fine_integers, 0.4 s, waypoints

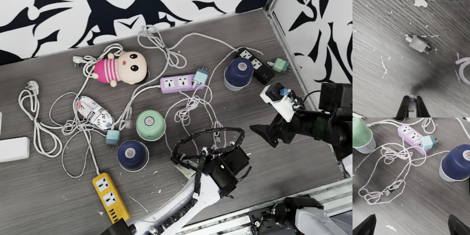R 277 -290 179, 54 43 -73, 61 -79 -2, 90. L 151 -90 28, -2 5 -100, 59 -81 -5, 10. Camera 147 -4 772, 30 -9 -95, -26 -96 1
27701,-28992,17861,-25663,-8593,-10142,8960,15140,-8992,2785,-29357,-9505,49,1026

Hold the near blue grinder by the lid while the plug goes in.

28050,-23905,17861,-23991,-11037,-9647,8960,15226,-4870,10785,-29854,-9570,-26,0
